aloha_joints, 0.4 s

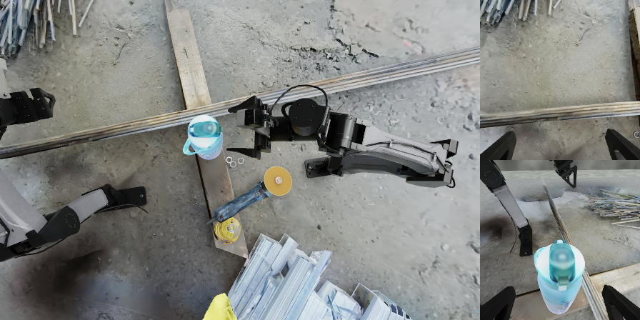R joints 66 66 69 -22 -12 -5, 124 -35 373, 19 93 -33, 98 -20 -1, 91. L joints 13 78 104 -87 8 10, 273 442 340, 49 -1 -87, 2 -100 2, 92. Camera 8 -6 972, 7 -6 -100, -16 -99 5
[0.228, 1.353, 1.812, -1.521, 0.133, 0.173, 1.00, 1.146, 1.156, 1.213, -0.392, -0.205, -0.082, 0.99]

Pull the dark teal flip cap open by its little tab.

[0.228, 1.353, 1.812, -1.521, 0.133, 0.173, 1.00, 1.107, 1.192, 1.158, -0.277, -0.290, -0.083, 0.63]
